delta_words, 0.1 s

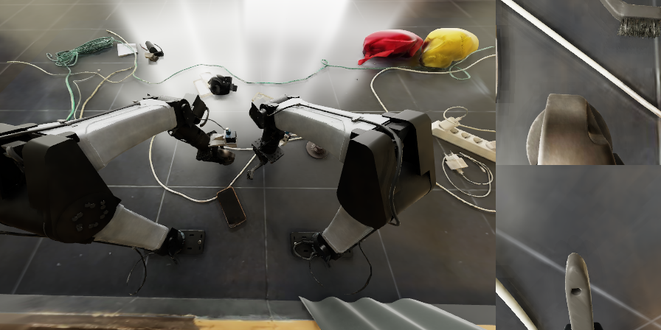R 58 504 229, -8 99 -13, 65 -5 -76, 12. L -102 474 233, 49 86 -12, -4 -11 -99, 37. Camera 553, -1 92 39, 100 1 0

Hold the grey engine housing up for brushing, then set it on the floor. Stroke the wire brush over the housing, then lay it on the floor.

R right 1 down 18 near 7 tipaway 2 ccw 1 tipleft 1 close 12 L left 2 down 31 away 11 tipnear 1 close 37
